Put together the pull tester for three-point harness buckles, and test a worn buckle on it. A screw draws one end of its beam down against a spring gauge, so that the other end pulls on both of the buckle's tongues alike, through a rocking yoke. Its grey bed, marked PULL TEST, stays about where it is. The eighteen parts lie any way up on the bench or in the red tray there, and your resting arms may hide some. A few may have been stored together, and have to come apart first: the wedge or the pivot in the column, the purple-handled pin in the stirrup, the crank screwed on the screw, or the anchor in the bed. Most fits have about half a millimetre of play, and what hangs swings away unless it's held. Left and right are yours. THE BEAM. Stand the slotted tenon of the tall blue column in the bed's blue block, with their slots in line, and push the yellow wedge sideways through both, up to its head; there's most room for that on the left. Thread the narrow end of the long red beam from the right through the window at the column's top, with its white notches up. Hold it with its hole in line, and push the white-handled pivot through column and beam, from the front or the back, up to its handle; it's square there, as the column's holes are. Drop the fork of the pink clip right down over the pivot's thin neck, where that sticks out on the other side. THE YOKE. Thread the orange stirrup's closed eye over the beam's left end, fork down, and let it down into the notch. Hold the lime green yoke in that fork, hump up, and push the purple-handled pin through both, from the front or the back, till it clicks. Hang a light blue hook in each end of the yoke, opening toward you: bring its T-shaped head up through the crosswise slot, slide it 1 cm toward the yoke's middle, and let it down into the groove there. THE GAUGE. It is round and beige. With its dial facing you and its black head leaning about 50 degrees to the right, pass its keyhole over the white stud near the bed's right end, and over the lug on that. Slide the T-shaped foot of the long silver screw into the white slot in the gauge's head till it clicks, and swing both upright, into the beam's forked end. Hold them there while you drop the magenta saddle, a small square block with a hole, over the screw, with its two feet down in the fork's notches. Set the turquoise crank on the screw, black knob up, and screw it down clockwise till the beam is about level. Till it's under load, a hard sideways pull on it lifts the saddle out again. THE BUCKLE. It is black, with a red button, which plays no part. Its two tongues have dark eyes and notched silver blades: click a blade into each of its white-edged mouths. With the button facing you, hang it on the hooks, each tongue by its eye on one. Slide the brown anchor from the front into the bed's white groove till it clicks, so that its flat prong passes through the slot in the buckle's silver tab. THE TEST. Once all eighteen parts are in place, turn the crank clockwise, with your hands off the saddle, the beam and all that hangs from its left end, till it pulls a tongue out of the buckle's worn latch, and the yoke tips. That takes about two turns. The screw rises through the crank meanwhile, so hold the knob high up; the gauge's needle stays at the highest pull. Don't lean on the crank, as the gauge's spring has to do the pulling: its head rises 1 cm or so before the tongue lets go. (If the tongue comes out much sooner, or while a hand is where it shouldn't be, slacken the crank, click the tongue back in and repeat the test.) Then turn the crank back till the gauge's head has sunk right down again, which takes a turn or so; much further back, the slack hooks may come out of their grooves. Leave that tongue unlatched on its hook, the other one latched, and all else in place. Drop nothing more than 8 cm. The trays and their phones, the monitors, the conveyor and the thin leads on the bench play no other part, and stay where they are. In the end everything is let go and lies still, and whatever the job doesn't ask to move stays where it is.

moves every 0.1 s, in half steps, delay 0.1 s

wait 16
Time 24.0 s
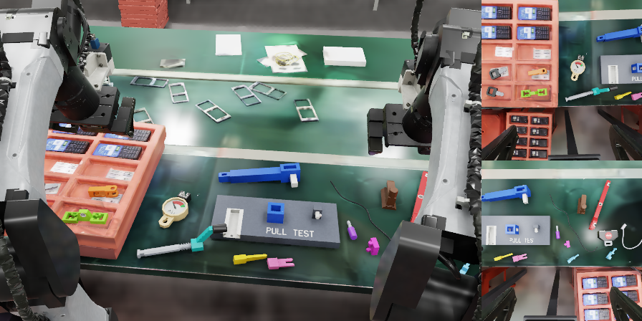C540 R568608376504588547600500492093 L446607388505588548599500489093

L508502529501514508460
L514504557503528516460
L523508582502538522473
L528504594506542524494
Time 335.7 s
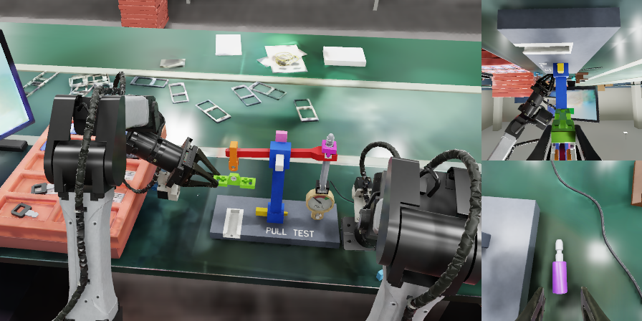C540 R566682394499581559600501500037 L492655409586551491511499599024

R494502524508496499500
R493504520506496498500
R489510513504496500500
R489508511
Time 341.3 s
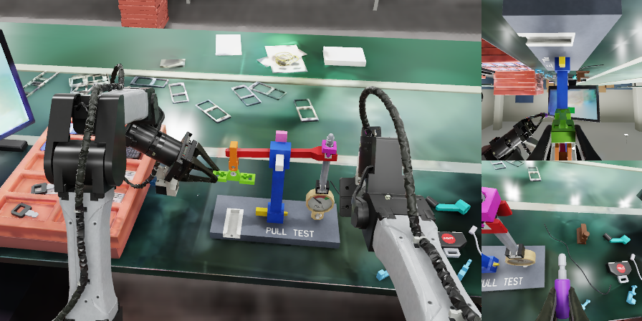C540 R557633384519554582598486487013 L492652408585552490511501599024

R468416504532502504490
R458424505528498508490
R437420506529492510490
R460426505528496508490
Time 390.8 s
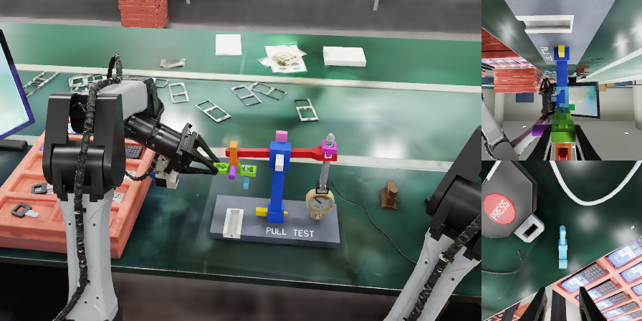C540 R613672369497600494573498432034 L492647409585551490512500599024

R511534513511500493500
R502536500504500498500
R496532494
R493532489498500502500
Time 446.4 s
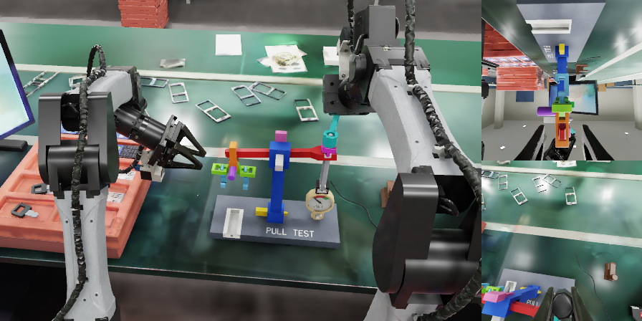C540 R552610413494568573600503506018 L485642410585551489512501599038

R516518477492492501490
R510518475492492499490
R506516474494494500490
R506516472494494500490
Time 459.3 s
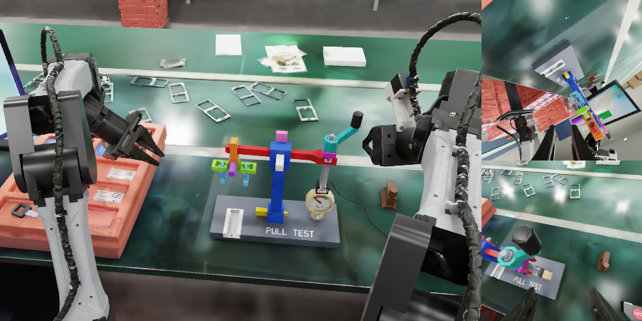C540 R567620396479558579597507521054 L462642409571570500543456579018

R539556491514492495500 L443490506537518521500
R529548492512492495500 L451488507533514518500
R529550492512492495500 L449490509533516520500
R531552492513492493500 L447492510535518522500
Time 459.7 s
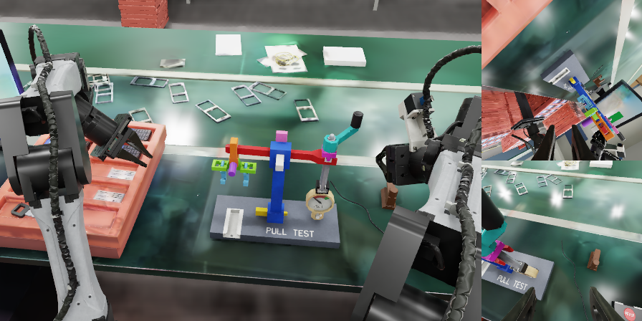C540 R574627394481555582598503521054 L456643409567574503550451571018

R543566487511494493500 L439494512536520525500
R531556490508494495500 L447492512533516522500
R527556490508494495500 L445492514533518522500
R529556488511494493500 L441494516534520524500
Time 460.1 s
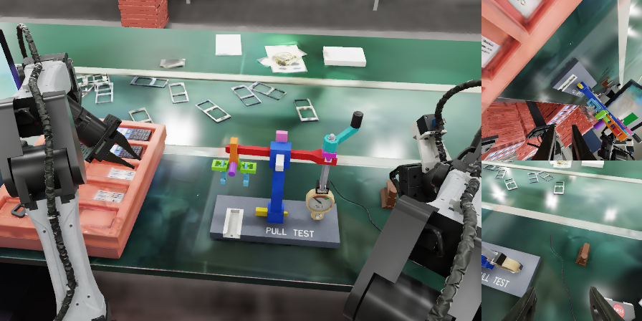C540 R582636392486553584598498518054 L449644410563578506558448562018

R539570481509498493500 L433496515536522527500
R527558484506496494500 L443496514530518524500
R525554484506496494500 L441500514528518526500
R529552482509496493500 L437502516528520528500
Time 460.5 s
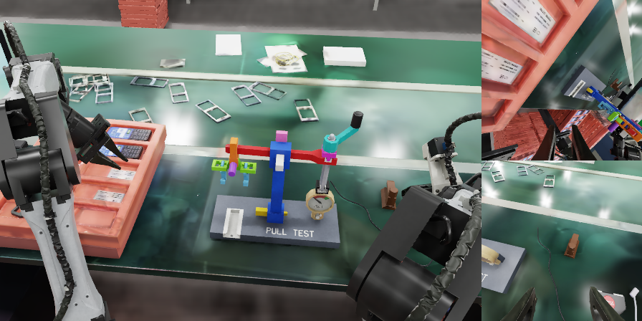C540 R589644390490552585599494515054 L442645410557581510567446552018

R540568475509500493500 L429504515530524530500
R525558480506498496500 L439502516526518524500
R523554480506498496500 L437506514524520526500
R527548480508498495500 L433510513522522528500
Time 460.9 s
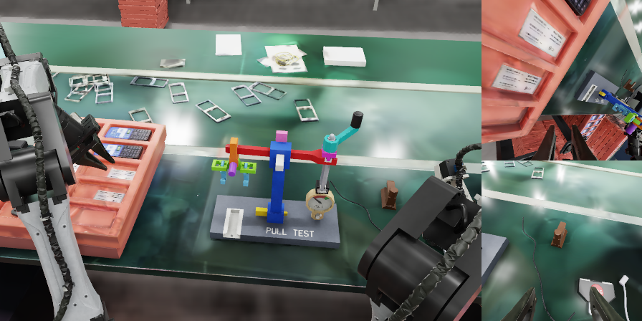C540 R598654386497550586599490510054 L434647410550585513576449539018

R538562471506502496500 L425514513524524530500
R522554475 L437512514520520525500
R520552477504500502500 L435518512516522525500
R524550478506502504500 L433522511516524527500
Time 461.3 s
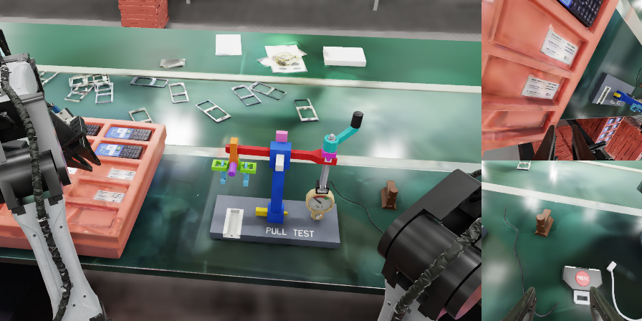C540 R606661383502549587599488504054 L426648410544589516584454528018

R534566472505504508500 L425524511516526529500
R522558475503502510500 L435520510514520525500
R514558477501502514500 L431520509512522527500
R513558479499502516500 L425522509512526529500
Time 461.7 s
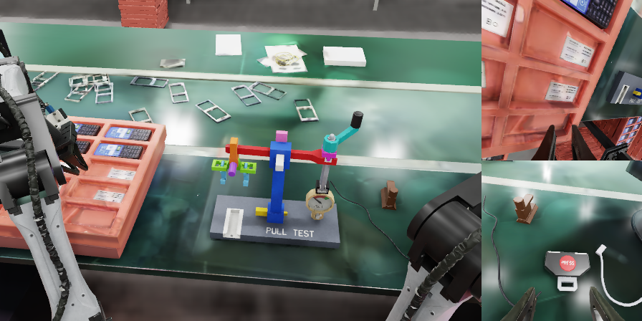C540 R613669379506550586600491498054 L420650410538591516589459519018

R518568475499504520500 L419524507512528531500
R509548483499502516500 L406528502510532535500
R496520494503496508500 L398530497509538539500
R486500501506494504500 L418522502508532533500
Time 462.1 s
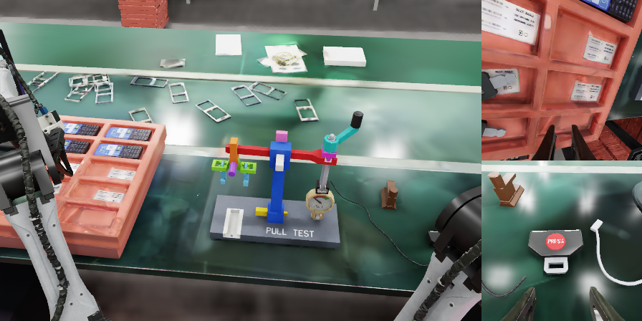C540 R617678375507553584600498493054 L409653409529595514595470506018

R486498501506492504500 L418524496506534532500
R482502501504492504500 L412524494502538534500
R480502501504492506500 L404524489499544538500
R482504499502494506500 L403524485497542538500
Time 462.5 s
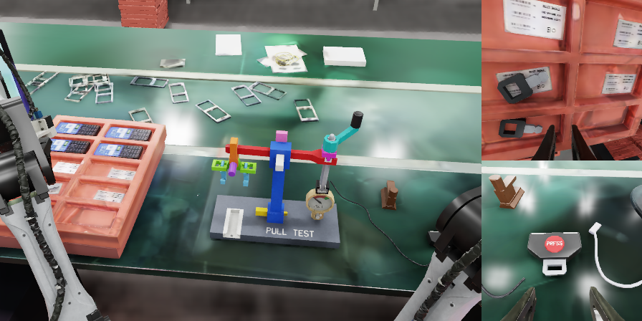C540 R616677376505551586600498495054 L398657406518598510598484487018

R484506499502496506500 L423518487496536530500
R488508497 L433514489496532526500
R490508497 L438512494494528524500
R492510495 L444512492495526522500
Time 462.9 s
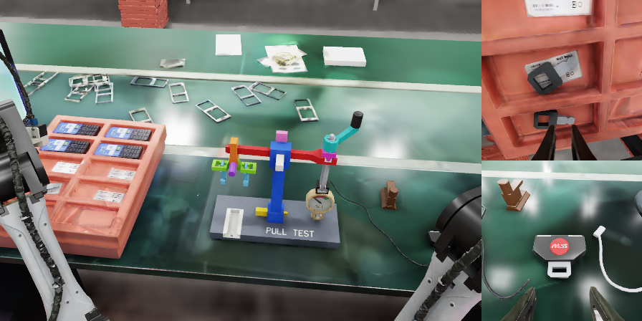C540 R615677376503550586600499497054 L390659404509599505596492473018

R494508496 L448510492495522520500
R494508496 L456508493495518516500
R496506498 L458508497497512514500
R500502498 L460510499497510512500
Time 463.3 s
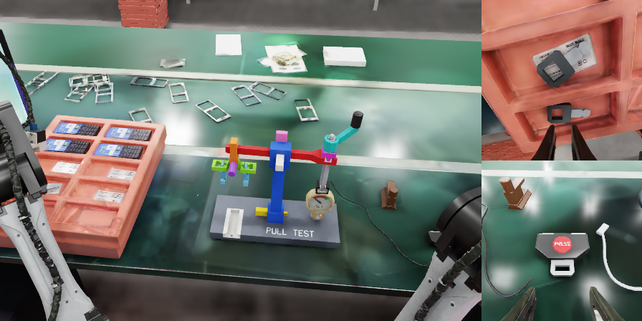C540 R614678376503551586600500497054 L387660402505600502594496465018

L462512497497508510500
L462512499497506510500
L466508500497506510500
L472506502499504508500
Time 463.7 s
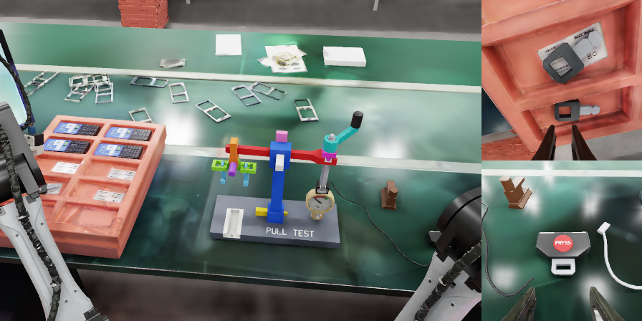C540 R614678376503551586600500497054 L384661402504600500593497463018

L476504502499502508500
L480504503500502506500
L480504503502500506500
L480504503
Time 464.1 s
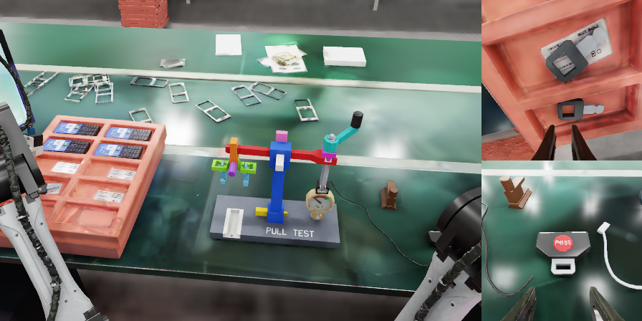C540 R615678376503551586600500497054 L384661402503600500592498462018

L482504501
L488504503
L492502503
L498500504
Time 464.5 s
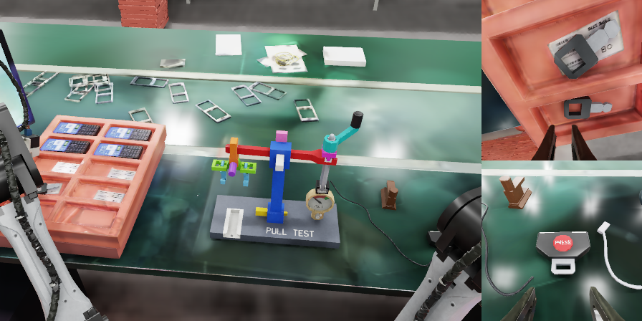C540 R615678376503551586600500497054 L382662401501600500593499462018

hold
hold
hold
hold
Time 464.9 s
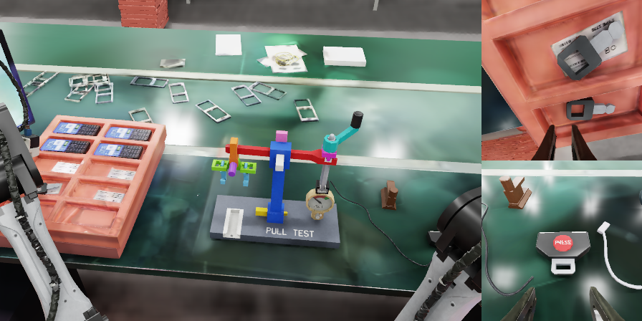C540 R615678376503551586600500497054 L381662402500600501593500462018

R507500515502502498488 L502508504502498500500
R514502527504504494488 L501518508506498500500
R508512533502502496493 L508524503504498498500
R500518536500498498500 L519526491500498496500
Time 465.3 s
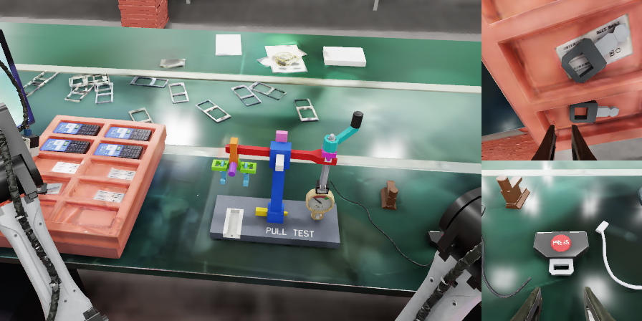C540 R615680378503551586600501496043 L381665402500600501593500462018

R502512534502500498500 L517512493
R512502533502502494500 L512498497
R516496529503504492500 L510492503
R516494529503502492500 L510496503
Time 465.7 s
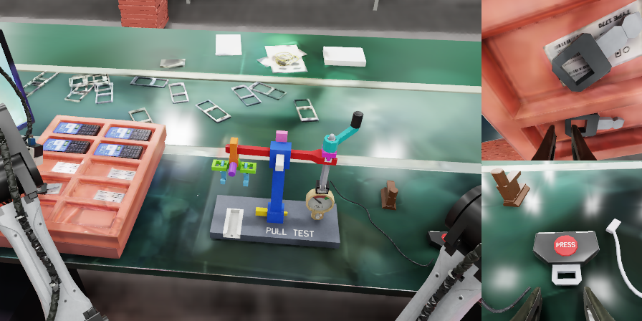C540 R614682380502551586600502496043 L381668401501600500593499462018

R512498529502502494500 L510494501
R510502527 L512494499
R506504526 L510492501
R502504524502498496500 L512494501
